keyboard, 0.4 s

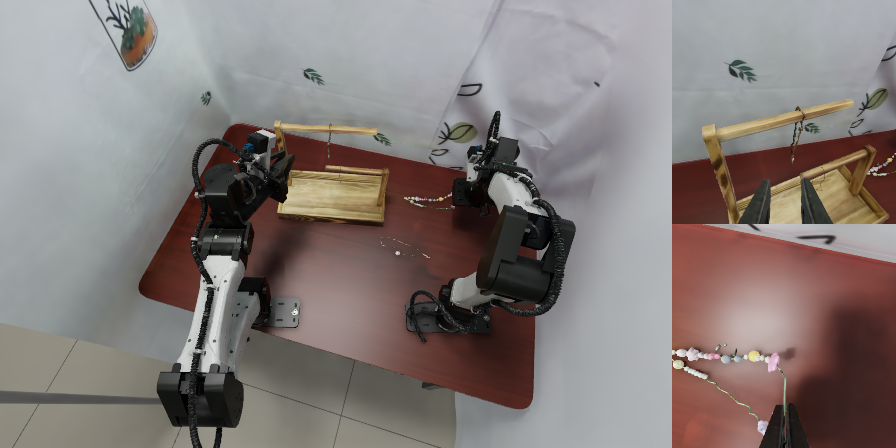R 324 793 491, -5 91 41, 100 7 -3, 3. L -112 595 469, 50 13 86, 87 -5 -50, 20. Camera 862, -1 89 46, 100 1 0

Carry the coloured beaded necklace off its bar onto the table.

R> d24 f17 s3 l1 x3 L> a11 f2 k1 q1 j1
